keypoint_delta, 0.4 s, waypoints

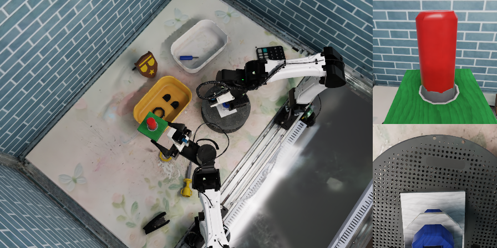R 165 1287 452, -24 97 -9, -37 0 93, 58. L -81 1100 282, -85 0 53, 53 -2 84, 72. Camera 1417, 0 96 27, 100 0 0

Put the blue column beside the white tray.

R496504499480501553522501446 L500500500478501466522499535
